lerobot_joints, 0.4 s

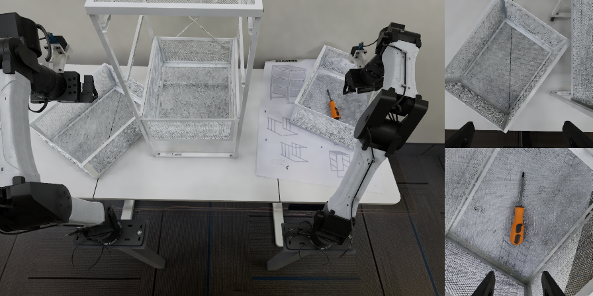R joints -20 127 127 -78 -6 -26, 453 -451 151, 23 4 -97, 12 -99 -1, 49. L joints 14 78 98 -84 6 11, 278 360 302, 46 1 -89, 3 -100 1, 95. Camera -166 -11 828, 50 -1 -87, 2 -100 2
{"right_j1.pos": -19.8, "right_j2.pos": 127.4, "right_j3.pos": 126.8, "right_j4.pos": -78.1, "right_j5.pos": -6.4, "right_j6.pos": -26.2, "right_grip.pos": 52, "left_j1.pos": 13.9, "left_j2.pos": 77.5, "left_j3.pos": 97.7, "left_j4.pos": -83.5, "left_j5.pos": 6.2, "left_j6.pos": 10.6, "left_grip.pos": 100}

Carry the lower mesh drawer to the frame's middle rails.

{"right_j1.pos": -24.9, "right_j2.pos": 117.8, "right_j3.pos": 121.4, "right_j4.pos": -83.7, "right_j5.pos": -20.8, "right_j6.pos": -50.6, "right_grip.pos": 53, "left_j1.pos": 13.9, "left_j2.pos": 77.5, "left_j3.pos": 97.7, "left_j4.pos": -83.5, "left_j5.pos": 6.2, "left_j6.pos": 10.6, "left_grip.pos": 100}
